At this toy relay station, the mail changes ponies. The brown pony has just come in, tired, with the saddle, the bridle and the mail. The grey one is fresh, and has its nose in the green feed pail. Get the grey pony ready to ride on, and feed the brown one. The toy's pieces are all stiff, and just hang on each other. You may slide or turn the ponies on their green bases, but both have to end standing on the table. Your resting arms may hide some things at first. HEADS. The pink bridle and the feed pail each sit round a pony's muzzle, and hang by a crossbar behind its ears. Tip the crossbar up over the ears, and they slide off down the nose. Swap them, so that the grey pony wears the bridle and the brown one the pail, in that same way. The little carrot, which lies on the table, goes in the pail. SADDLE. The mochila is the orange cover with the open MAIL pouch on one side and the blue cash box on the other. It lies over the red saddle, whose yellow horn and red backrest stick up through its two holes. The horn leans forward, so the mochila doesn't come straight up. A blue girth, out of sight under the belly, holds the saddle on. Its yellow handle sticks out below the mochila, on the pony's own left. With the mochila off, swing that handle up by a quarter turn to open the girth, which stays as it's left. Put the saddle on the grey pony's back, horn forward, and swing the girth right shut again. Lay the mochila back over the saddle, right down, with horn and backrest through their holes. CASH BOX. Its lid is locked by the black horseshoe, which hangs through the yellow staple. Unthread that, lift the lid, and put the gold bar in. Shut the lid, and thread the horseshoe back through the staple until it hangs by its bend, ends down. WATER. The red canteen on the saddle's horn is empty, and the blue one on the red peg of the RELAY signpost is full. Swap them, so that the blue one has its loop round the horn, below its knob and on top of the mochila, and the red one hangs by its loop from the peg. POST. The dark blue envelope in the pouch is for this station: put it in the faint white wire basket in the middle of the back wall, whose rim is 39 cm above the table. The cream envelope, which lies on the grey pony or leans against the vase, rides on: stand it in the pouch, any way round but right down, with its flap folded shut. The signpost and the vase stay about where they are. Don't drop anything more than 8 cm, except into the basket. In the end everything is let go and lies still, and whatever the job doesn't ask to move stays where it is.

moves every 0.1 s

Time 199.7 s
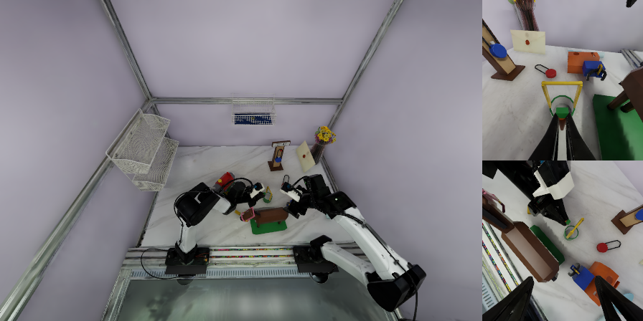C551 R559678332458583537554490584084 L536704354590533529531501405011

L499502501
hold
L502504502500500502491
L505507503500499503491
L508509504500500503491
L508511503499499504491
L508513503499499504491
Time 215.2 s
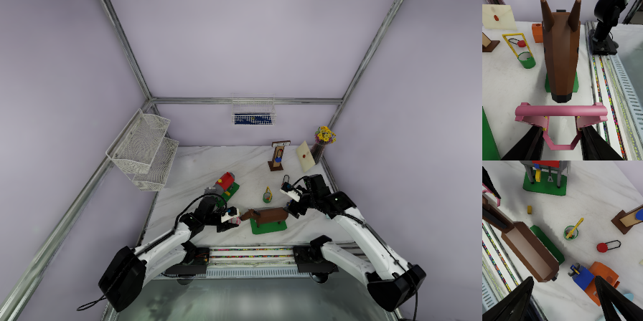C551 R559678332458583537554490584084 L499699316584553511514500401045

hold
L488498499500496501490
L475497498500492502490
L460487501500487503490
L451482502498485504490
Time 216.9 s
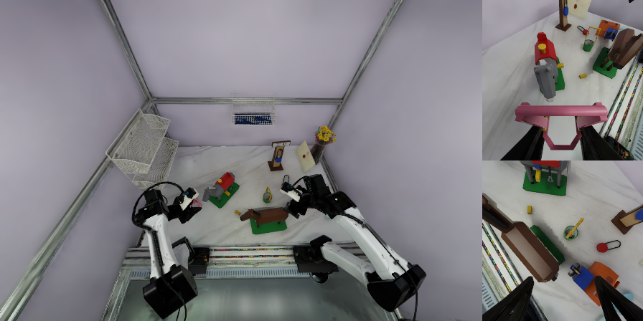C551 R559678332458583537554490584084 L452678328560562550565499424044

L478504502499491497490
L475505504500488497490
L485519502501490496490
L494531500503492496490
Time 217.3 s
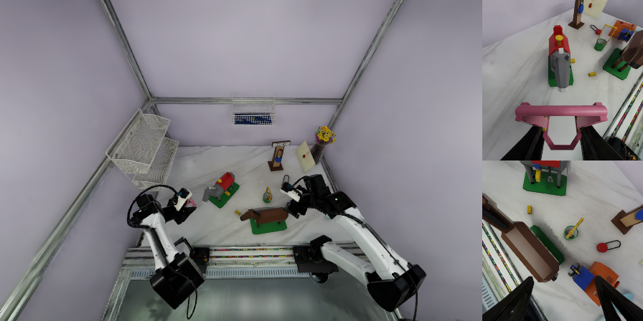C551 R559678332458583537554490584084 L445683328554562558574498433045

L497538501505493497490
L501532505507494499490
L504525509507496499490
L506519510506497499490
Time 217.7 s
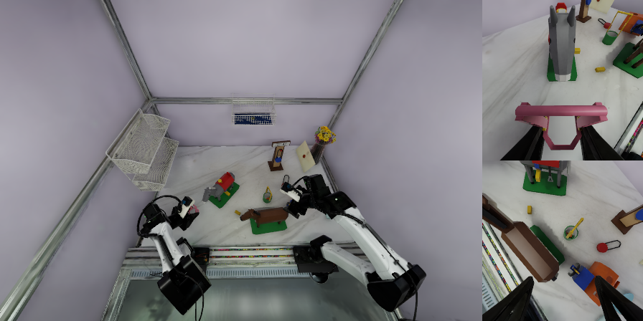C551 R559678332458583537554490584084 L446695327550559563578501437045

L506514510504498498490
L503507509503498497490
L504501510502498497490
L505497511501498497490
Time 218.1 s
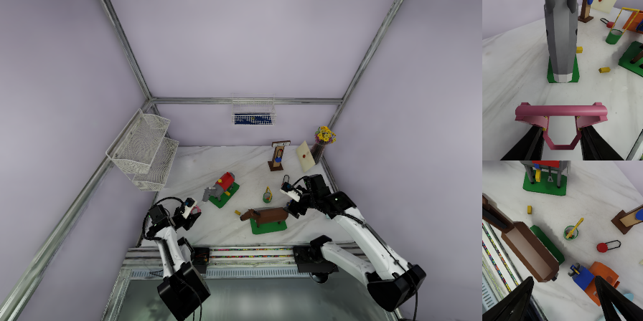C551 R559678332458583537554490584084 L448699330550557565578503438045

L508497511501499497490
L506498511499498498490
L504500510498497498490
L502500510498496499490
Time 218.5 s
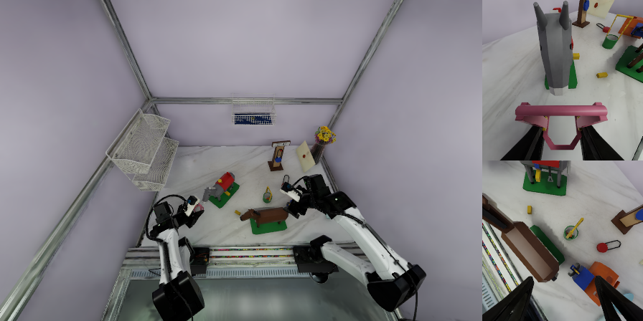C551 R559678332458583537554490584084 L451697332552555565577503436045

L501501510499496499490
L500501507499496499490
L498501506499496500490
L497501504499497500490
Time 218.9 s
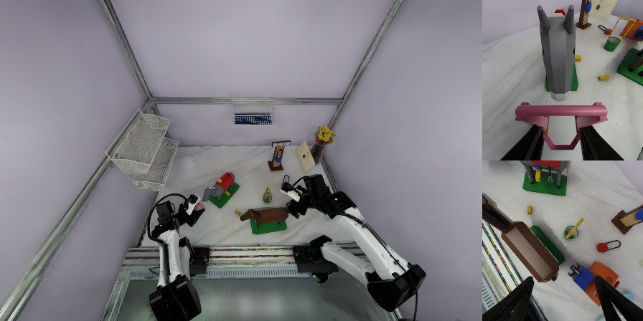C551 R559678332458583537554490584084 L452697333552554566578502438045

L497501503
L498502502
L499502502
L499502502
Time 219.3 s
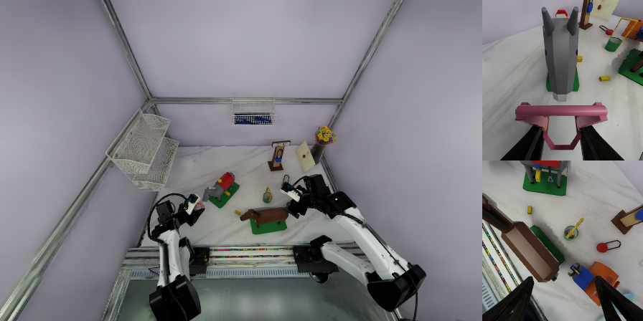C551 R559678332458583537554490584084 L451697334551555567579502438045

L499502501
hold
hold
hold
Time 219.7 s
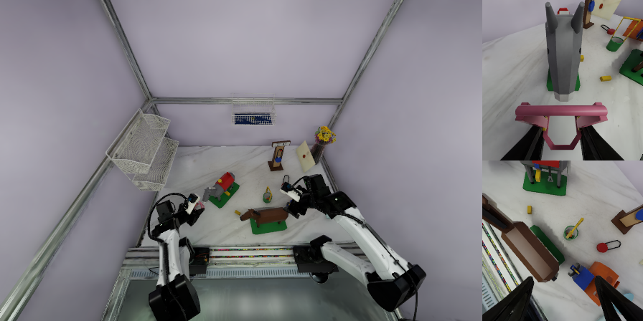C551 R559678332458583537554490584084 L451698334550555566579501439045

hold
L503501503
L506502506499500499490
L508501509
L506499512
